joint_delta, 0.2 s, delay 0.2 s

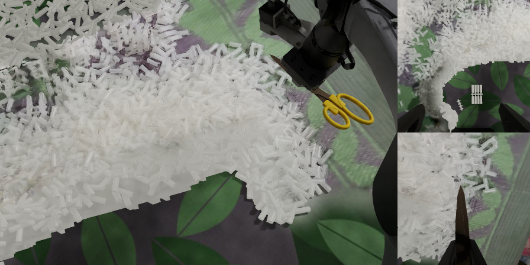R joints -9 119 108 -68 -4 -37, 445 -282 129, 21 6 -98, 47 -88 5, 17. L joints 12 77 98 -85 6 11, 273 270 305, 44 -1 -90, -1 -100 0, 92. Camera 54 10 807, 44 -13 -89, -28 -96 0

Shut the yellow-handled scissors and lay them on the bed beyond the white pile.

R416558542490504570483
